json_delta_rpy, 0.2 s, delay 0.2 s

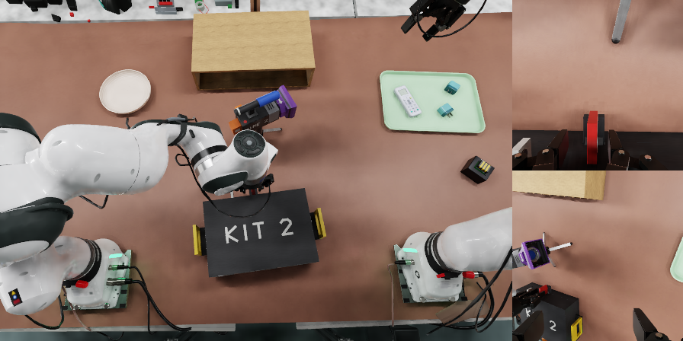R 540 -411 396, -23 44 -87, 15 -86 -48, 90. L 214 30 84, 0 0 -100, 12 -99 0, 45. Camera -57 17 1048, 33 0 -94, -2 -100 0

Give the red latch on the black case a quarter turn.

{"right": {"position": {"x": -2.6, "y": 18.2, "z": -14.9}, "rotation": {"roll": 4.3, "pitch": 1.2, "yaw": 0.6}}, "left": {"position": {"x": 0.1, "y": -0.2, "z": 0.3}, "grip": 0.45}}
